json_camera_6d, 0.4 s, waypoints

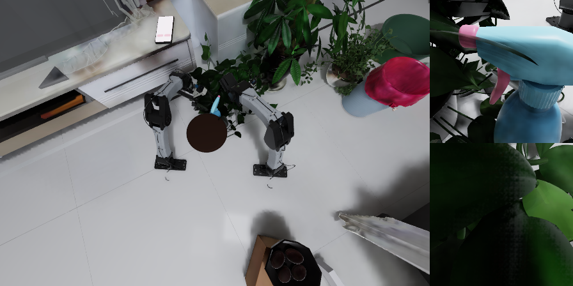R 148 -281 822, 31 -32 90, 63 77 5, 50. L -35 -237 822, 91 38 20, -33 91 -24, 89. Camera 882, -4 -26 -97
{"right": {"position": [0.148, -0.281, 0.822], "rotation": [0.709, -0.553, -0.438, 0.635, 0.771, 0.053], "gripper": 0.050}, "left": {"position": [-0.035, -0.237, 0.822], "rotation": [0.272, -0.151, -0.950, -0.327, 0.914, -0.239], "gripper": 0.089}}

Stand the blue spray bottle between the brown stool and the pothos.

{"right": {"position": [0.148, -0.281, 0.822], "rotation": [0.706, -0.552, -0.443, 0.635, 0.770, 0.052], "gripper": 0.049}, "left": {"position": [-0.034, -0.198, 0.866], "rotation": [0.278, -0.151, -0.949, -0.321, 0.916, -0.240], "gripper": 0.090}}
